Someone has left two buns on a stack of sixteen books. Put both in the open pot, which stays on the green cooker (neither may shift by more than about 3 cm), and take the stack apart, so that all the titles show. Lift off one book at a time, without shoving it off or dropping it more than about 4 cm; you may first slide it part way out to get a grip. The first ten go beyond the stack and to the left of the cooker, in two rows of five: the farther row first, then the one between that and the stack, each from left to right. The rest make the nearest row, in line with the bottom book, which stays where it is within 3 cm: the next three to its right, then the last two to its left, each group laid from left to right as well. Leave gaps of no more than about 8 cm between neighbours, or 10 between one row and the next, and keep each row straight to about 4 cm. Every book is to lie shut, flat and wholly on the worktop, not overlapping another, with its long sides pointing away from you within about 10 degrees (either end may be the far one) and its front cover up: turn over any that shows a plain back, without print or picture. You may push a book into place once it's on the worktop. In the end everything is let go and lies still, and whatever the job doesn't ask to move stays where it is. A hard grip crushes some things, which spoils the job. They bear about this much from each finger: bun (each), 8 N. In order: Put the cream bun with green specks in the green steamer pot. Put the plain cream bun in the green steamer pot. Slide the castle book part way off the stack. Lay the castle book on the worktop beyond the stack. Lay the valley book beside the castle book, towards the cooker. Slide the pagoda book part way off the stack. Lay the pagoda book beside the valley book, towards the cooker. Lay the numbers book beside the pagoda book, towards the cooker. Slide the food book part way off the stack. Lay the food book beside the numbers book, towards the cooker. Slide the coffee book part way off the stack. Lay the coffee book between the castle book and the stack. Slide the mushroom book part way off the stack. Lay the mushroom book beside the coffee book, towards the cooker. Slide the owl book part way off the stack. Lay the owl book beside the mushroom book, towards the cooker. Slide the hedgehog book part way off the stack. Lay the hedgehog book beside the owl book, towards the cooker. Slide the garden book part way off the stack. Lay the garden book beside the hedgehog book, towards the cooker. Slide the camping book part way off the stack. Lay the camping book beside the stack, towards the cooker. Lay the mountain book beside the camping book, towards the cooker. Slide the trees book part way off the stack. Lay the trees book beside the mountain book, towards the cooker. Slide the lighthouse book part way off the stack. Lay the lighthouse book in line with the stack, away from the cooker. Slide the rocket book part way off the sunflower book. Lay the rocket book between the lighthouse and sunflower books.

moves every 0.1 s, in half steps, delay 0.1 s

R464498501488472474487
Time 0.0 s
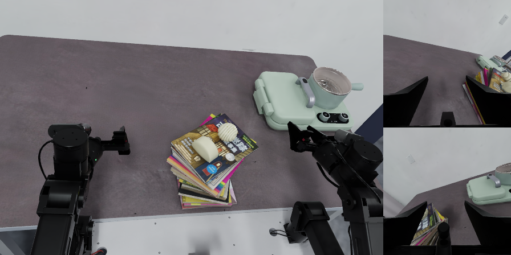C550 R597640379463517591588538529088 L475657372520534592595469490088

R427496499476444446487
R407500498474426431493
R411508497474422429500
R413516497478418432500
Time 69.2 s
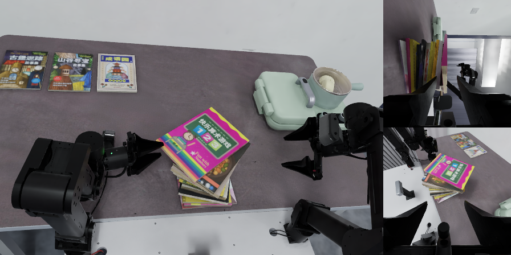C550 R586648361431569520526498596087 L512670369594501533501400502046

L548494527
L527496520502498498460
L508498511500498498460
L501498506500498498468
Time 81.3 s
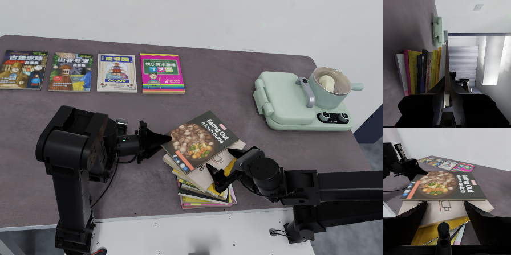C550 R549673368441543569575497566087 L517674381596502529502400501009

R533470495497486493500 L495456548490490501492
R553462510498478490500 L528488599479482503492
R560454517499472490500 L541512633473470506492
R558454515500468488500 L540512639474466508492
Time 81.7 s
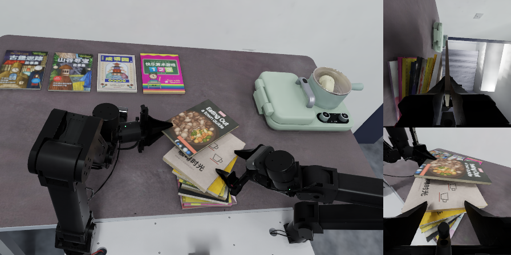C550 R556671365435552556564498577087 L517668392593505536502401510009

R559456513502464488500 L543508636476466509492
R557456512502462488500 L545508632478466509492
R557454512504460488500 L543508634480464509492
R557456512504458486500 L543506634482464510492
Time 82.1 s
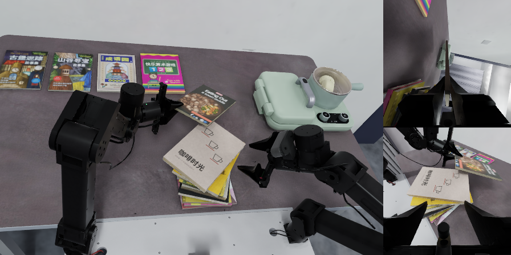C550 R568665367429560536545500589087 L525674418582521553506404528009

R547466509508466487500 L541506635484460510492
R539476508510472489500 L541506633488458510492
R537480512510478487500 L539506635492454511492
R536482513510480487500 L537506635495452509492
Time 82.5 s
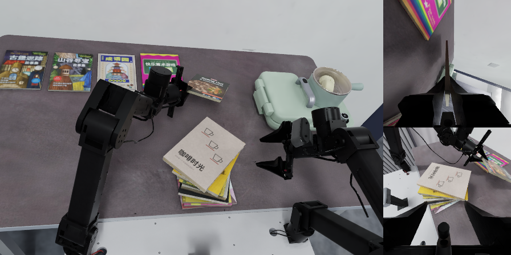C550 R576659367426564519526502597087 L533679444564536568507409541009

R549478513508472485500 L533506632501448508492
R561476513505464481500 L529508630507444505492
R544486506506474485500 L519504604512452502492
R522498499508486487500 L511498578512460498492
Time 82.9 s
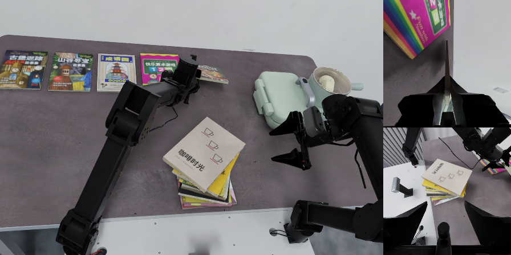C550 R582655370427568507512502599087 L539685466540542581503411545009

R514504500508496489500 L503482547511476496492
R515506506508500489500 L499474522511486496492
R515506508508500489500 L499472510509492495492
R513506508506500489500 L501472510509494493492
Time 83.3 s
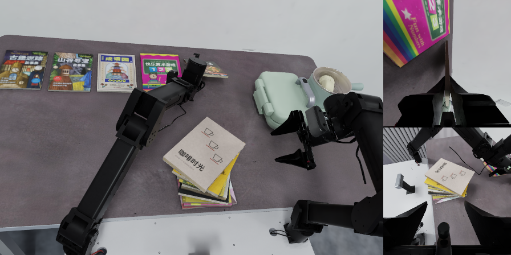C550 R584654369427569504505500600087 L540688474526541587499410543009

R509504507505500493500 L503472509509496493492
R505504505 L503472509509496493492
R503502505 L503474509509496495492
L503478507509498497492
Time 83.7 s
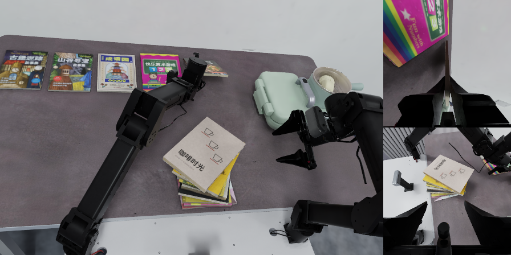C550 R585655369430571505505499600087 L539687475525540588497409542009

L502488502
hold
hold
hold
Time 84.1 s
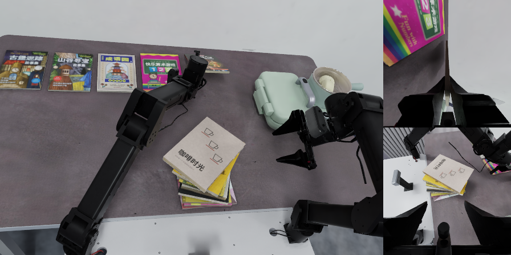C550 R585655369430571505505498600087 L540684476525536590496408539009

hold
hold
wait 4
R481514493503514507500 L503512505
R460528486506528515500 L505526509
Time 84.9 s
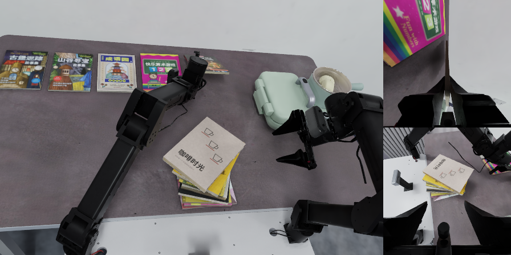C550 R585655369430571505505498600087 L540685475525537590496408539009

R448532484507536523500 L506538513
R445530490504540525500 L504544513
R444528494504542525500 L503536509490500499540
R448528498504544525500 L501528506480500497540
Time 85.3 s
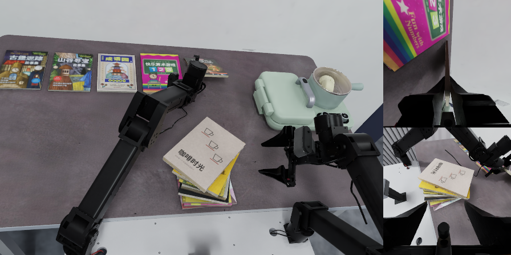C550 R577662364426564520522494597087 L541690477525537590496408539009

R461518504505540523500 L498544500470500498540
R470508510503536519500 L493568493462500498540
R476506509504530517500 L491578491460500500537
R477508507504528515500 L491576491460500500522
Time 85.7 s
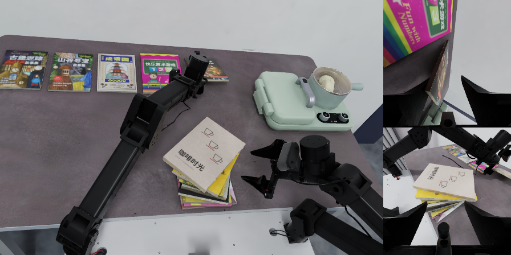C550 R568669361425555538542494591087 L542690479526543586492412547073

R475508504504526515500 L494564471458502500507
R475506504506528517500 L495560449454502499500
R477506505506528517500 L499550441462500500500
R477504505505528519500 L501534439472500500500
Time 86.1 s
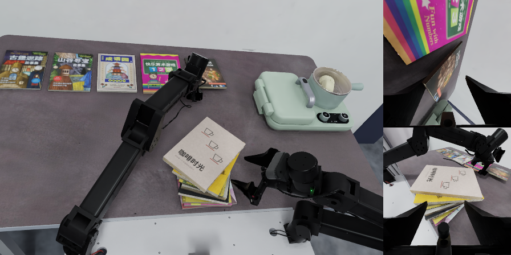C550 R563673360428550548553495585087 L541696476527559576491423563087

R487498506504520515500 L506508446482500499500
R495490507502512510500 L505494452488500500500
R499490508501506508500 L474504417452498483500
R497492504499504506500 L447516381418496464500
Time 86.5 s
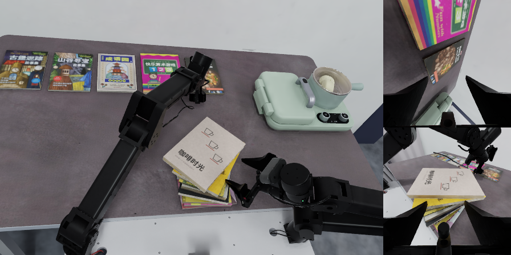C550 R561674360430545555560496580087 L543691468530562572488427567087

R493502505 L430520356396490450460
R491510509 L425520351390484449460
R486510514 L432520342388482451471
R480500513 L443510338386482449490
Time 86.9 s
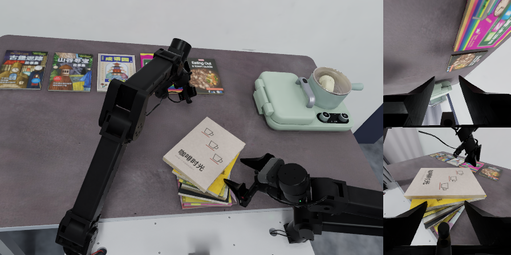C550 R560676361431545556562497579087 L531686447550577539467475591051

R471494516501502504500 L443496340386480451500
R465492517501508504500 L443488342386478451500
R467488515503512505500 L451484341384476452500
R473488516503514507500 L456478346384476452500
